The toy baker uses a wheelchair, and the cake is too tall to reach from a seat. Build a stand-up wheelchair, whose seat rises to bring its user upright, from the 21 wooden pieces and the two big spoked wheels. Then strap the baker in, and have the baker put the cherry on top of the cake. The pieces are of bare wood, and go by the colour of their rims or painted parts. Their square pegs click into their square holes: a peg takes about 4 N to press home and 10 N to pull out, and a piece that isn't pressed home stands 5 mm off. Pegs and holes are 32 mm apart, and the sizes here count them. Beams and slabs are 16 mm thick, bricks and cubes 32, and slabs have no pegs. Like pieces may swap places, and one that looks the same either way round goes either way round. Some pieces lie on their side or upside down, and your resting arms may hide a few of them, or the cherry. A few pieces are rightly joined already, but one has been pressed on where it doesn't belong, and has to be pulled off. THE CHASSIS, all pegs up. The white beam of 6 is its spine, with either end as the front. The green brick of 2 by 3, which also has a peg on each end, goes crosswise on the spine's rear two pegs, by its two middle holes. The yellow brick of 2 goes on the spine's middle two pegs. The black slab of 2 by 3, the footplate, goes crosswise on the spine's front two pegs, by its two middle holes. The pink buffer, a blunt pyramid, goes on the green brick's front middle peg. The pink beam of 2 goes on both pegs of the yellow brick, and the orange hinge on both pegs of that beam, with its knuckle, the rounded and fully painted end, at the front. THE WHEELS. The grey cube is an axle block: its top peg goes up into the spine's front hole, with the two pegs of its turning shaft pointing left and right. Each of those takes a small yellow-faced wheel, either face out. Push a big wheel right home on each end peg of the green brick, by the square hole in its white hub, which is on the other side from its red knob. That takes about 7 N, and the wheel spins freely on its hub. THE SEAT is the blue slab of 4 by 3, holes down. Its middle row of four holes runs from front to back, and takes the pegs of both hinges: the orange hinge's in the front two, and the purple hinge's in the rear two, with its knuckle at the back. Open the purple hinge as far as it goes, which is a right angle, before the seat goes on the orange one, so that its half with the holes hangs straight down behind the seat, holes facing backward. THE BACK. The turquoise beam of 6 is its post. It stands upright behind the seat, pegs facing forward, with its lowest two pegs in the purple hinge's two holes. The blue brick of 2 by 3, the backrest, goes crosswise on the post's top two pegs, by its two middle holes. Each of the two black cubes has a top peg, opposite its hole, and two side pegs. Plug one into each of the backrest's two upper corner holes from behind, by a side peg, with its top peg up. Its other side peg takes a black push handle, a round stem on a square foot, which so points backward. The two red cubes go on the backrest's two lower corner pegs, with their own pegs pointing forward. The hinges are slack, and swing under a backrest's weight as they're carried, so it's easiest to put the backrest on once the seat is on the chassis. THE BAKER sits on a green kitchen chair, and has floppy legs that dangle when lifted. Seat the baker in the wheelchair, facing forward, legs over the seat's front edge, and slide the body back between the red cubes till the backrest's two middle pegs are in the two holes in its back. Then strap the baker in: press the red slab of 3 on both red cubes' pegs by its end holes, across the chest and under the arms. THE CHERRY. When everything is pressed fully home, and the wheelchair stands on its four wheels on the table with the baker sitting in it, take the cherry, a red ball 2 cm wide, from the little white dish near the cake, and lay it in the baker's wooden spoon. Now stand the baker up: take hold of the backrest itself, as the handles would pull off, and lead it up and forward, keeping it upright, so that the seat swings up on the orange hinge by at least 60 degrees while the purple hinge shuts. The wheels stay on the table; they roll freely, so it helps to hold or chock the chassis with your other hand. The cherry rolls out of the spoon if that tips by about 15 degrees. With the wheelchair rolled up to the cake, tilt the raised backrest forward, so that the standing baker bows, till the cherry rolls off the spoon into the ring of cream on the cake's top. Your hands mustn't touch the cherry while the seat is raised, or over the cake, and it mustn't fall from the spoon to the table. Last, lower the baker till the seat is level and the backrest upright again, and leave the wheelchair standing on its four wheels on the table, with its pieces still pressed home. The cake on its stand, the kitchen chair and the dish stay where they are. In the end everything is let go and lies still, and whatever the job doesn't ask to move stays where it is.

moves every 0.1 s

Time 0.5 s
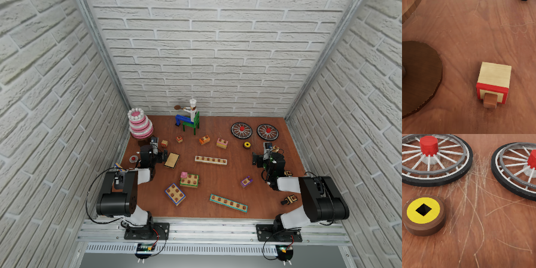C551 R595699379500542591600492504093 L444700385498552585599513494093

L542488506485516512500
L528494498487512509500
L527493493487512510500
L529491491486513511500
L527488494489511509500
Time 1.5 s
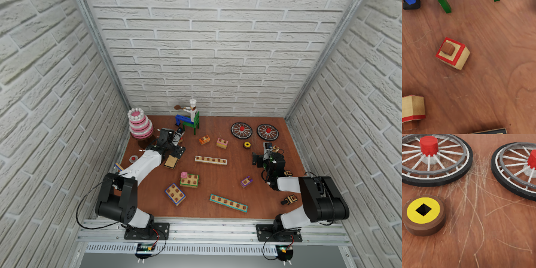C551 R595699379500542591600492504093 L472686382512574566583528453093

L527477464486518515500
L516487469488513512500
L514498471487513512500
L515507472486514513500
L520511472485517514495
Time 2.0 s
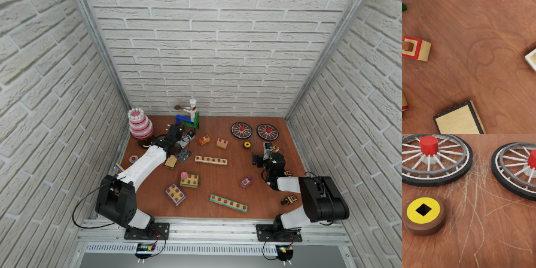C551 R595699379500542591600492504093 L481683373512584552568531434092

L523517472484518515495
L520521471484518516500
L518520470484518516500
L517517470485518516500
L516515470485518516500
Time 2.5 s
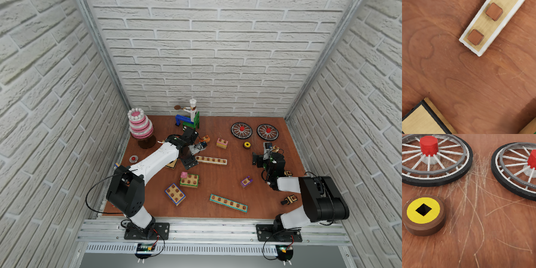C551 R595699379500542591600492504093 L491690363507594534545528415089

L514514469485518516500
L511513468485518517500
L509512467485519517500
L508510467485519517500
L506509466485519517500
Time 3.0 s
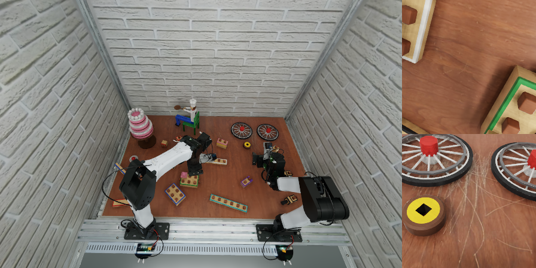C551 R595699379500542591600492504093 L498695353496598519519520404089

L504508468486518517500
L500505474489513514500
L497504477490512513500
L496502480491510511500
L497501481491510511500
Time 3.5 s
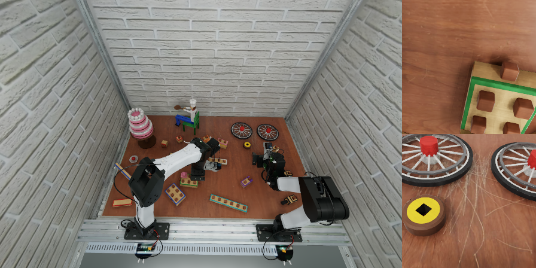C551 R595699379500542591600492504093 L501697346486598511501511401089

L498501482492509510500
L497501485493507509500
L496501485493506508500
L496501485493506508500
L497501484493507509500
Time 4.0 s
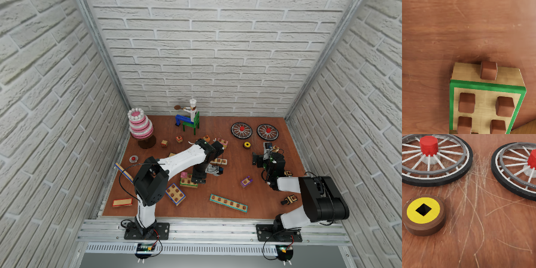C551 R595699379500542591600492504093 L502697342481598508493507400089

L496501485493507509500
L495500488494505507500
L494499491495503506500
L494498493496502505500
L494499493496502505500
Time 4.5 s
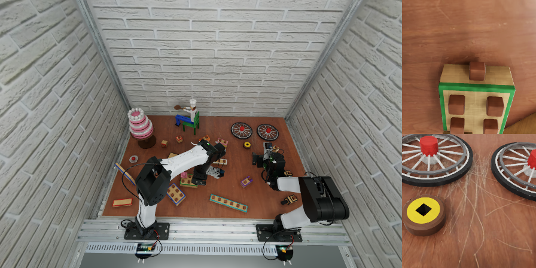C551 R595699379500542591600492504093 L502698341479597507488504401089

L495499493496502505500
L494500493496501505500
L495500493496501505500
L495500493496501504500
L495500493496501504500
L495499493497501504500
L495499493497501504500
L495499493497501504500
L495499493496501504500
L495499493496501504500
L496500494497501504500
L497500495497501503500
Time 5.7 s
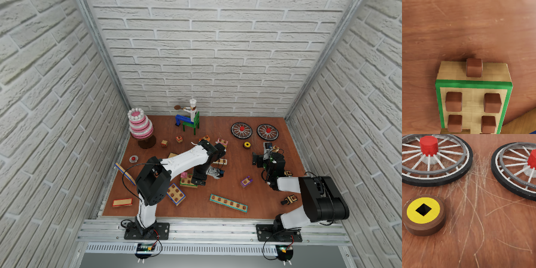C551 R595699379500542591600492504093 L502697340477597506488503401089

L497500495497501503500
L497500495497501503500
L497500495497501503500
L497500495497501503500
L497500495497501503500
L497500495498501503500
L498500496
L499500498
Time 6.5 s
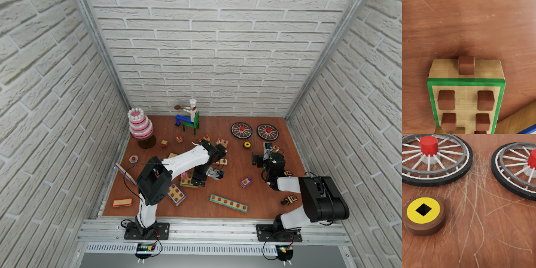C551 R595699379500542591600492504093 L501697339475597504487501401089

hold
hold
L494514502
L490525504500501500500
L487534505500502501500
L490529507
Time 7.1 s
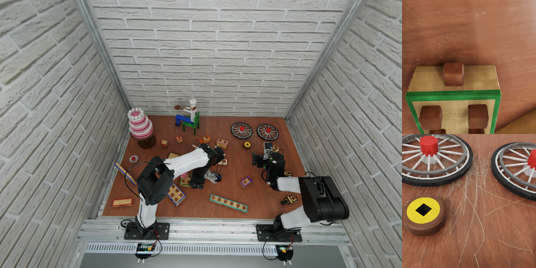C551 R595699379500542591600492504093 L498704338473596502485498401089

L494525510
L496522509502500498500
L496521506
L496516505
L496514505
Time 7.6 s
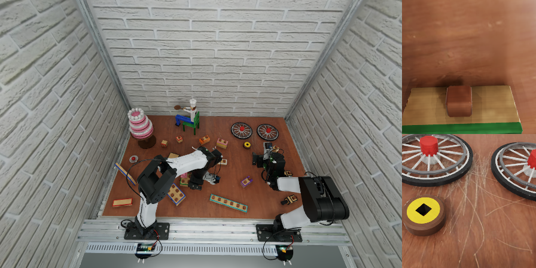C551 R595699379500542591600492504093 L497710339473596504483499401089

L495513505
L494515504
L494515503
L494514503
L494514503
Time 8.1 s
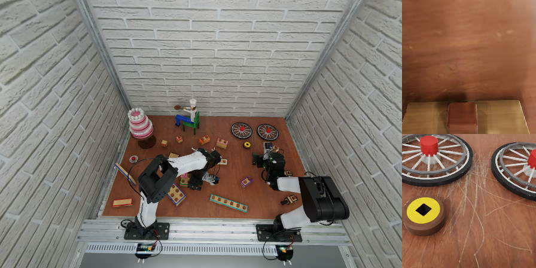C551 R595699379500542591600492504093 L497713340474596504483500401089

L495511503
L495509502
L496506502
L495505502
L495505501
L495505501
L495505501
L495505501
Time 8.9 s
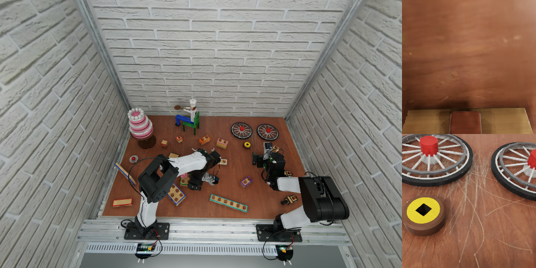C551 R595699379500542591600492504093 L497714340474597504483500401089

L495505501
L495504501
L498502501
L499501501
hold
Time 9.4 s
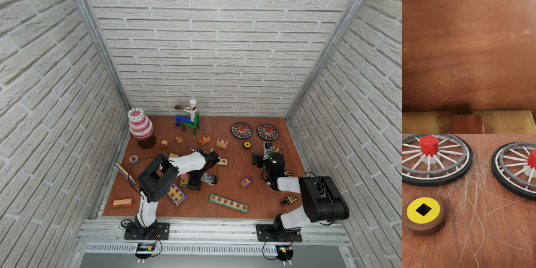C551 R595699379500542591600492504093 L496716340474596504484500401089

hold
hold
L500500500500500500460
L500500500500500500460
L500500500500500499460
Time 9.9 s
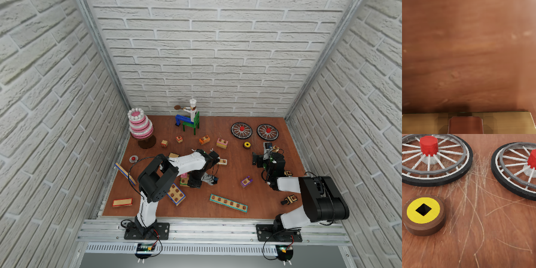C551 R595699379500542591600492504093 L496716340474596504484500401064

L500500500500500500460
L500500500500500500460
L500500500500500500460
R493500502499496499500 L499487500
R486501503497493498500 L499474500
R476501505496487496495 L493464497501505504490
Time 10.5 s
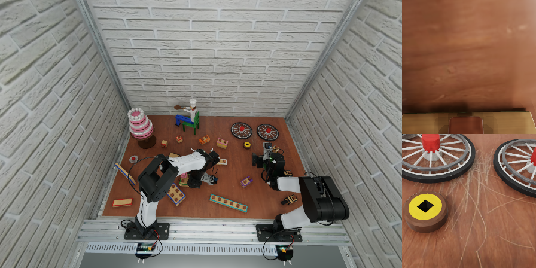C551 R594700378499544590599492506092 L495714340473596503484499401064

R466498507495482495495 L488455496502511507490
R458496507495477494494 L481456493502516511490
R455498505494475493500 L476460492502519514490
R455499500493474493495 L476465491501522516490
R454500497493474493500 L475468491500523518490
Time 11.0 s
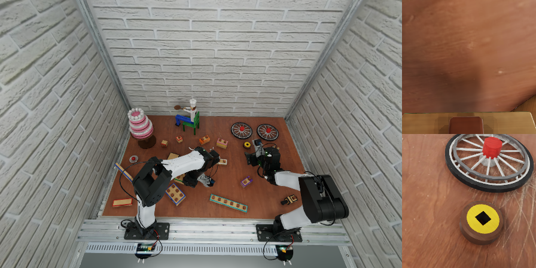C551 R580699381479550584594487531084 L489704339462592510467497406064

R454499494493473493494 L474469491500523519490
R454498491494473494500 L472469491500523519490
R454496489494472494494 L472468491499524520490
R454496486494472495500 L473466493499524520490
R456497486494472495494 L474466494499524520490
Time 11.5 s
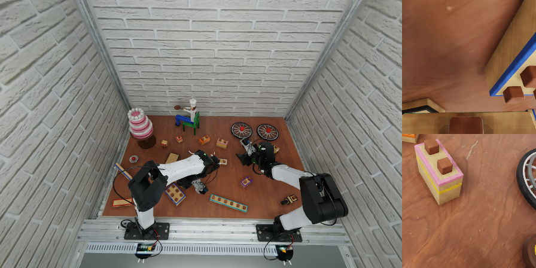C551 R564697379458557571579484559075 L481697336448583522444487418064

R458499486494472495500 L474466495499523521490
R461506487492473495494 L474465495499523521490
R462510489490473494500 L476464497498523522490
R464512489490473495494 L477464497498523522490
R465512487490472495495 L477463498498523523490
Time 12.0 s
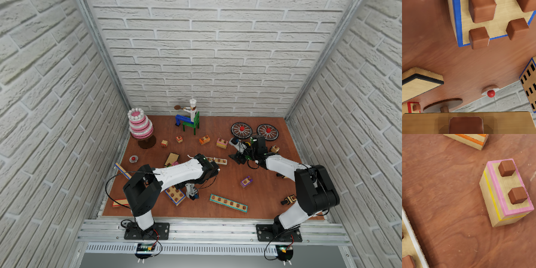C551 R551698378444565551557486581066 L475689336439571535430471435064

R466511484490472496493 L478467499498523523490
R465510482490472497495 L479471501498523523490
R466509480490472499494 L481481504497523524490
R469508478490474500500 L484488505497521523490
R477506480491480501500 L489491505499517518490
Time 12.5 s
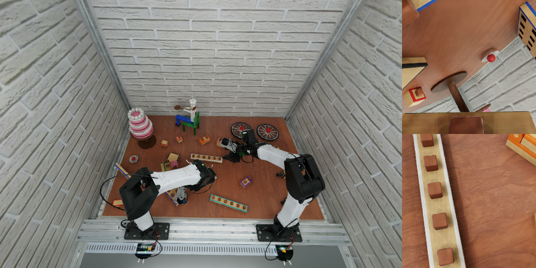C551 R540701376435571527530492595057 L468686336432557546426450454064

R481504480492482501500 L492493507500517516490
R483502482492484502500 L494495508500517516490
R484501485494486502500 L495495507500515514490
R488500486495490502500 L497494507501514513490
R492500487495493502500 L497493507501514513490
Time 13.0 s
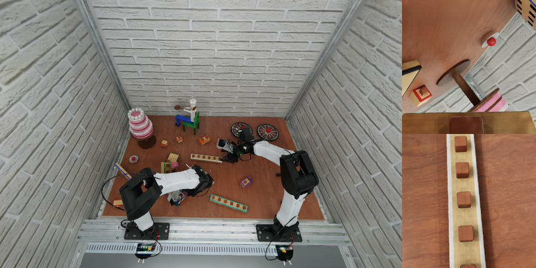C551 R536702373432572515518497598057 L464688337431548554430437467064

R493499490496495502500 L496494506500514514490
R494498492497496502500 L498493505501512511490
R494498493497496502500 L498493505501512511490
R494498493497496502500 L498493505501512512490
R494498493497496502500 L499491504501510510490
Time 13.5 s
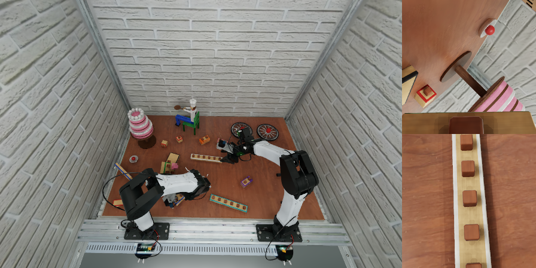C551 R536703372432572513517498598057 L462690338432542560435428476064

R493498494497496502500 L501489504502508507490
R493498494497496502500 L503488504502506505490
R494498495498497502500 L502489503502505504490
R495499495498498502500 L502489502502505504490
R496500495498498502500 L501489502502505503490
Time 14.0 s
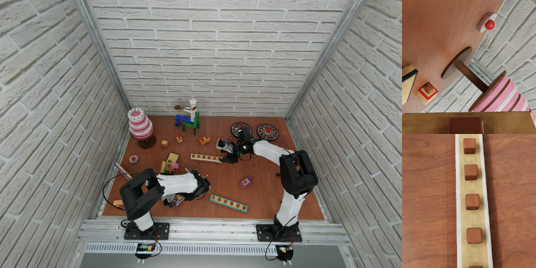C551 R535702372432572512516498599057 L462690338433540562436426478064

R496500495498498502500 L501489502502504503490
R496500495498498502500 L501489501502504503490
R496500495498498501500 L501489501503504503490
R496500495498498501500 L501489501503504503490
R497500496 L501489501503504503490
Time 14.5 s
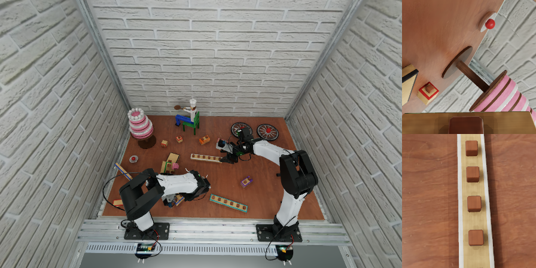C551 R535702372431571512515499599057 L462690338433540562436426478064

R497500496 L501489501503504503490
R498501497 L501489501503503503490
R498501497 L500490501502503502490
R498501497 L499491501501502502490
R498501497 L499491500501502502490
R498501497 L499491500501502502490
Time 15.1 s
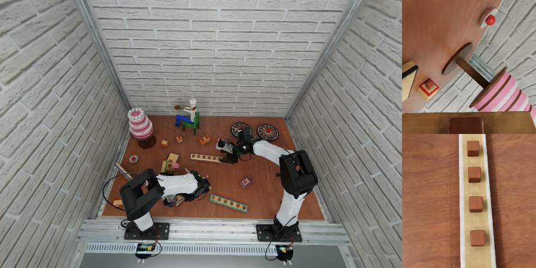C551 R535702372431571511515499599057 L463690339434539564436426478064

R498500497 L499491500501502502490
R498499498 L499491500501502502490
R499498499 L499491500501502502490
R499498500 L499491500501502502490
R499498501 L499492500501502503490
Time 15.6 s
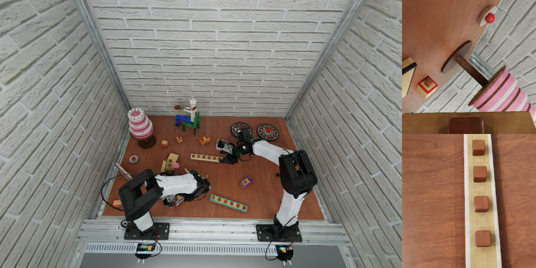C551 R535702371431571509514501599057 L463689339434538565436427478064

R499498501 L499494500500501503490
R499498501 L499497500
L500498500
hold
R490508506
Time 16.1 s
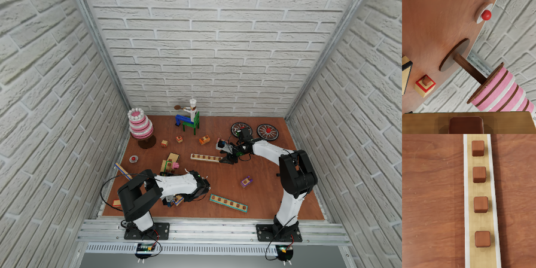C551 R534702371431571509514501599057 L462688339434537565437425479064

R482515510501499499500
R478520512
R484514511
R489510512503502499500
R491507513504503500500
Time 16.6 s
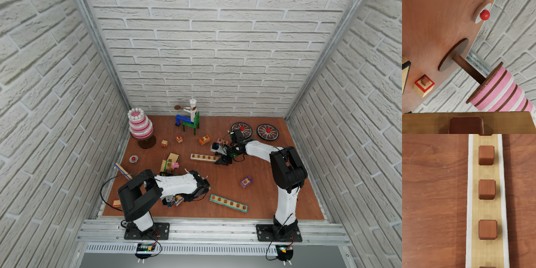C551 R527709372430571505510502599057 L462688339434537565437425479064

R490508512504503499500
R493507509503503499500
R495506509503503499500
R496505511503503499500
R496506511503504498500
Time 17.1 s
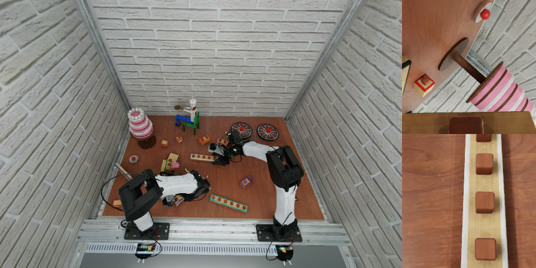C551 R524712373430571506510502600057 L462688339434537565437425479064

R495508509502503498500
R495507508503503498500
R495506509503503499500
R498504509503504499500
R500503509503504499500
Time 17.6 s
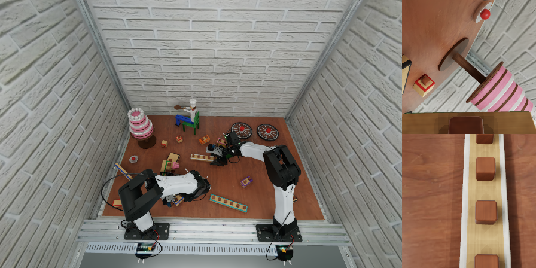C551 R522714373430571506510501600057 L462688339434537565437425479064

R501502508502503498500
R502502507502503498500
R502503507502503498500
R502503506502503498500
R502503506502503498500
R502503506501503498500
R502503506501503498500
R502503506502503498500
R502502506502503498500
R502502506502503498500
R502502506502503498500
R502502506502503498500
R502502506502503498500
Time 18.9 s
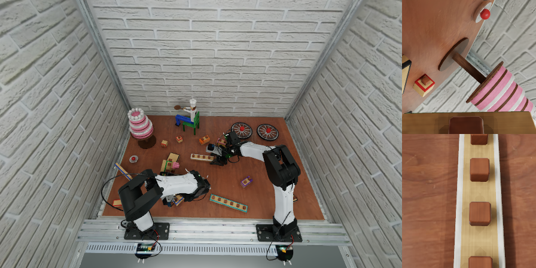C551 R522714374430571507511500599057 L462688339434537565437425479064

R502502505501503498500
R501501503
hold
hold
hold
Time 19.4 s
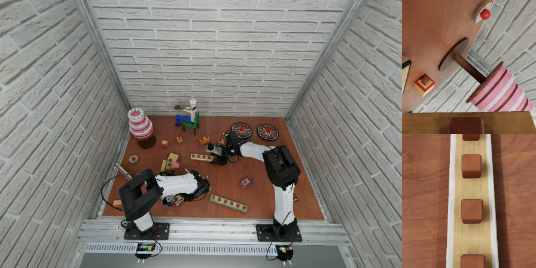C551 R522714375431572509513500599057 L462688339434537565437425479064

hold
R500500501501500500460
R500500500501500500460
R500500500500500500462
R500500500500499500470
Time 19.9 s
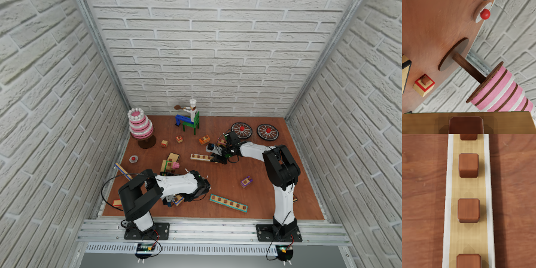C551 R522714375431572510513499599031 L462688339434537565437425479064

R500500499500499500470
R500500500500499501470
R500487499
R499474498
R492470486500501500490
R485467474501503500490
R481468467501503500490
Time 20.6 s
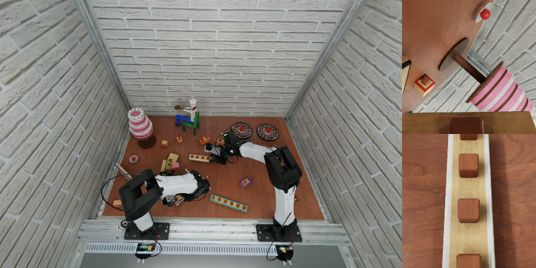C551 R519710371433574509513500599031 L462688339434537565437425479064

R481476463501504501490
R484484466501507502490
R489491470501508502490
R488489471502509503490
R487485475504509505490
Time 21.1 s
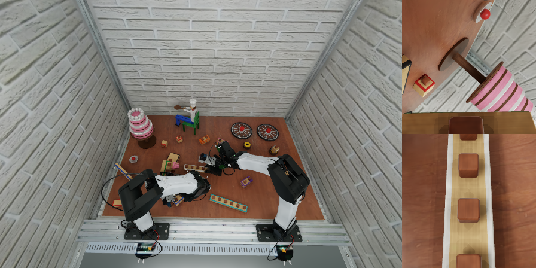C551 R513710354435575509518503598031 L462688339434537565437425479064

R491483485505508505490
R492485490505507506490
R494489493505507506490
R496491494504505505490
R496493496504504505490
